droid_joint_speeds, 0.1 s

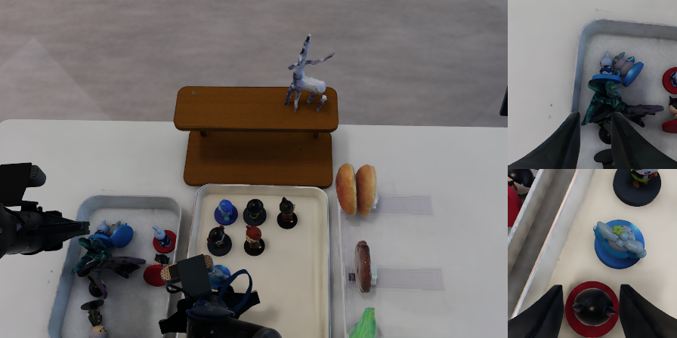R joints 68 123 -87 -33 44 70, 250 111 42, 46 16 -87, 34 -94 1, 38. L joints 6 74 -57 0 51 0, 306 338 184, 43 5 -90, 11 -99 0, 21. Camera 5 -12 866, 52 7 -85, 6 -100 -4

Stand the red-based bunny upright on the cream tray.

[0.04, -0.24, -0.01, 0.12, 0.22, -0.13, 0.61, -0.44, 0.25, -0.09, 0.19, -0.01, -0.73, 0.79]
